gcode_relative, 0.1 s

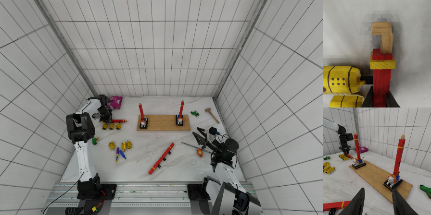R 276 -264 187, 74 67 -3, 67 -74 0, 41. L 463 367 14, 0 0 -100, 100 0 0, 18. Camera -47 -62 794, 64 1 -77, 0 -100 -1

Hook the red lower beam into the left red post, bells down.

T1 G91 G1 X0.0 Y0.0 Z0.0 A0.0 B0.0 C0.0 S41.6
T2 G91 G1 X0.1 Y-0.3 Z11.8 A0.0 B0.0 C0.0 S4.9
